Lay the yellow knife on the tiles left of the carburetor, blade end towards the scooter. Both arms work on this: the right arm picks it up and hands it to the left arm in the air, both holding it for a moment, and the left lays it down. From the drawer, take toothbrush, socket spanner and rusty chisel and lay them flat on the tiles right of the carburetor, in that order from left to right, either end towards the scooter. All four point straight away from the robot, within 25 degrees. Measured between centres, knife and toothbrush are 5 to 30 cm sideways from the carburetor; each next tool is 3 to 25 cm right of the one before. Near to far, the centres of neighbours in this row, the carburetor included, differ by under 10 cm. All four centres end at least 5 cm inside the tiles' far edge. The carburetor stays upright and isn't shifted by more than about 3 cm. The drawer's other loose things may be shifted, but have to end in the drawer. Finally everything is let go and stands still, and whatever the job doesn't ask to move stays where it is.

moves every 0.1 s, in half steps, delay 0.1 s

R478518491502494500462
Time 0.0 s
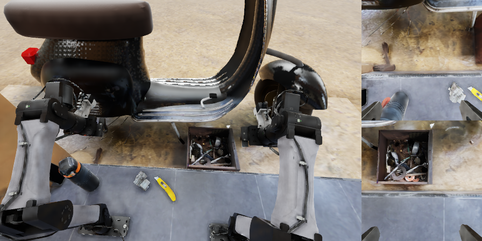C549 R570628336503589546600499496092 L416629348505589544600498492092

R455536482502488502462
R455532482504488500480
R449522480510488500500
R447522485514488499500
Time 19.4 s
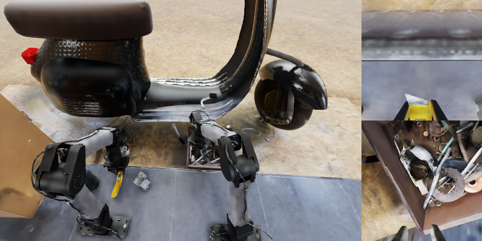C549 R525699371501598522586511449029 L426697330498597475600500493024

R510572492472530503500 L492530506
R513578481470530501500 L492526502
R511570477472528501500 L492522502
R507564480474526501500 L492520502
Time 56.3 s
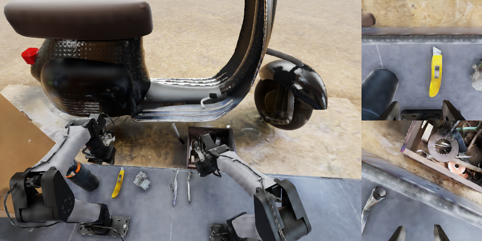C549 R531689334494597523591496542035 L416673333500600495600500493052

R547490552492450500500
R551492552490448500500
R548494548490452500500
R550494548490452500500
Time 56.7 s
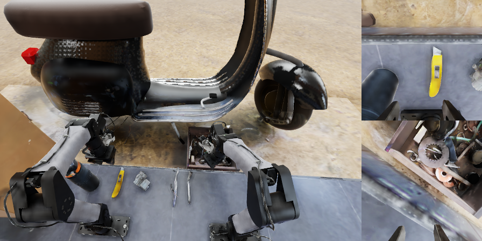C549 R540689344491598517581497558035 L416673333500600495600500493052

R552494546490450500500
R550494544490454500500
R554500543488454501500
R554508539484450499500
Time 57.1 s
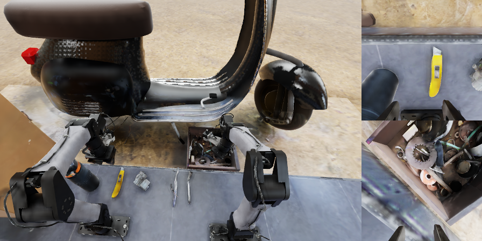C549 R550689354491599512569498573035 L416673333500600495600500493052

R543508528486458501500
R541522524484454501500
R543532520482450499500
R543552526482446499500
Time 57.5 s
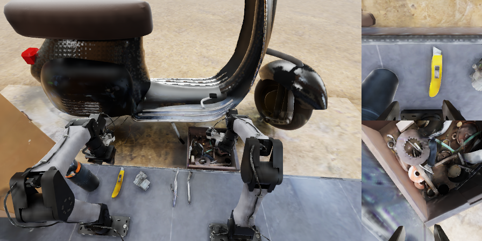C549 R557691361491599505552501585035 L416673333500600495600500493052

R543568518480444497500
R532578502480444495500
R524582499482446495500
R518566495486456497500
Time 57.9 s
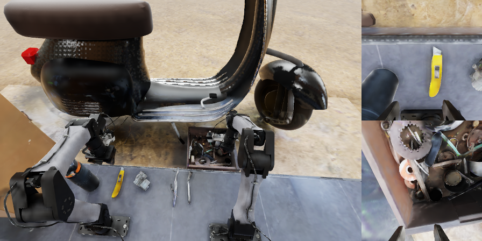C549 R562703366493600494529508595035 L416673333500600495600500493052

R516562501490462496500
R512556507494466496500
R511556512496470496500
R510552508496474496500
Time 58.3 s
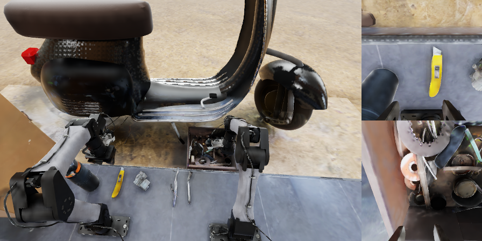C549 R563713365495599487513514598035 L416673333500600495600500493052

R508538508496478496500
R504530508498480498500
R502526508498482498500
R502526504496484498500
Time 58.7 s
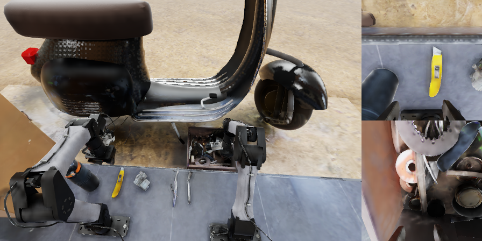C549 R564719365498599485504515599035 L416673333500600495600500493052

R502526502496486498500
R502524502496488498500
R502522500496488498500
R500522500496488498500
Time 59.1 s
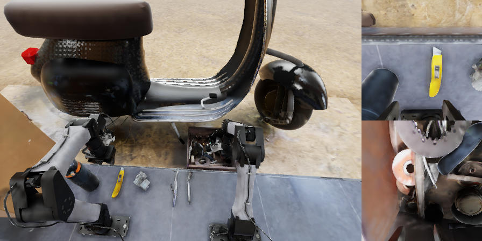C549 R564723366499599484499516599035 L416673333500600495600500493052

R500518500496490498500
R500512500496492498500
R502508500496494500500
R502506500
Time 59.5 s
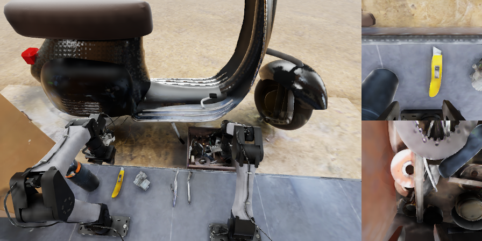C549 R564724366500599484496516599035 L416673333500600495600500493052

R502506498
R502508496
R502506494
R502504492
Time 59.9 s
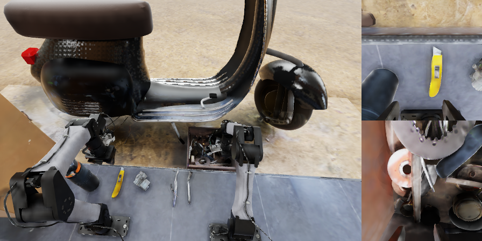C549 R564725367500599484495516599035 L416673333500600495600500493052

R502500492
R502498492
R500498492
R500498492
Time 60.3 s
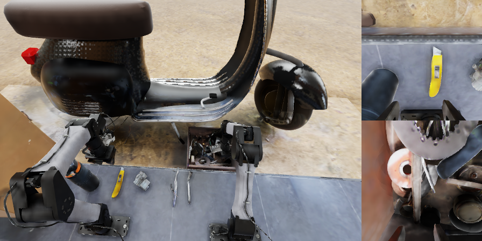C549 R564725367500599484494516598035 L416673333500600495600500493052

R500498494
hold
hold
hold
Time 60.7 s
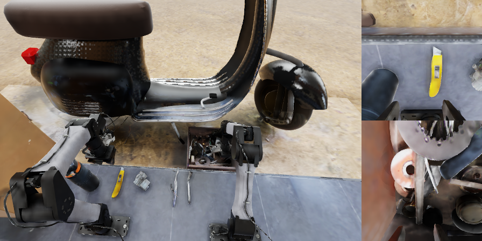C549 R564725366500598482494518598035 L416673333500600495600500493052

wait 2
R502522494500506498500
R503542488500510498500
R503544486500510500500
R503554484502510500500
R501552488504510500500
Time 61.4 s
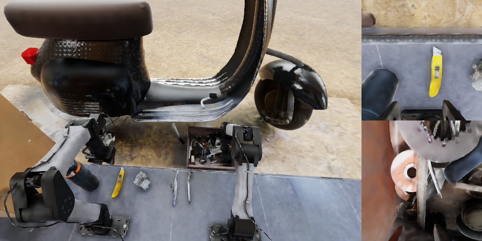C549 R564728364500598481495519598035 L416673333500600495600500493052

R502548494504508500500
R504542496504508500500
R504536498504508500500
R504532496504508498500
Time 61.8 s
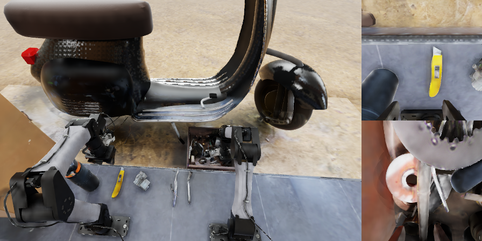C549 R564734363500598481495519598035 L416673333500600495600500493052

R504532496504508500500
R504534492504506500500
R504534492502506500500
R504532492502506500500
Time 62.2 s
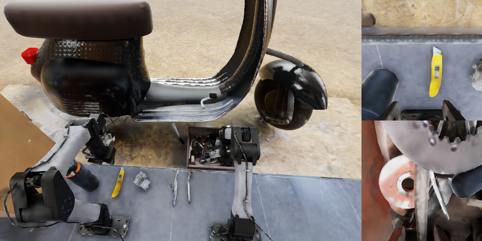C549 R564736363500598481496519598035 L416673333500600495600500493052

R504526496502506500500
R504520498504506500500
R504516498504506500500
R504514496504506500500
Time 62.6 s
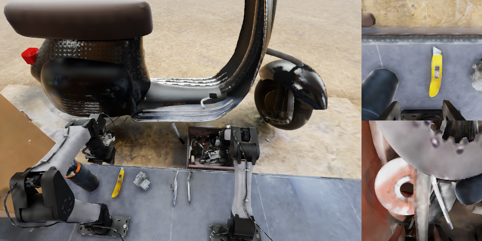C549 R564738362500598481496519598035 L416673333500600495600500493052

R504514494502506500500
R504514494502506500500
R504510498
R504506500
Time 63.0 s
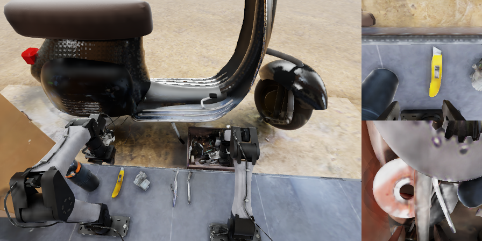C549 R564739362500598482497518598035 L416673333500600495600500493052

R502504500
hold
hold
hold
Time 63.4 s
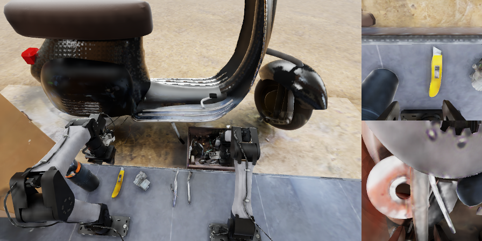C549 R564740362500599483499517599035 L416673333500600495600500493052

hold
R498500498498500500466
R498500498498500500466
R498500496498500500486
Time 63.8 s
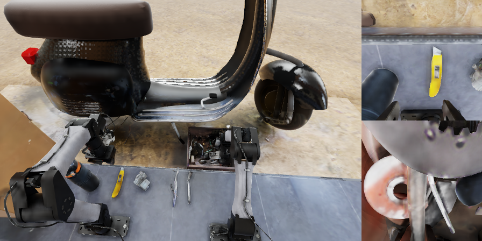C549 R564740362500599483499517599014 L416673333500600495600500493052

R498500496498500500487
R498500496498500500487
R498496492
R497494488
R501484488499498484490
R507472486498498466490
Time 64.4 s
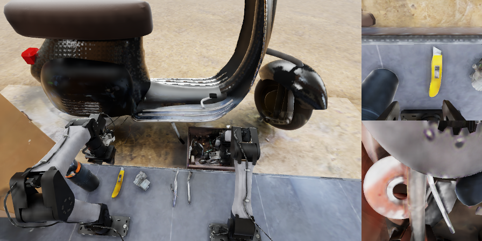C549 R564740362500599483500517599014 L416673333500600495600500493052

R516456489500498452490
R520440495501496440490
R526422499501496436490
R532408500501498434490
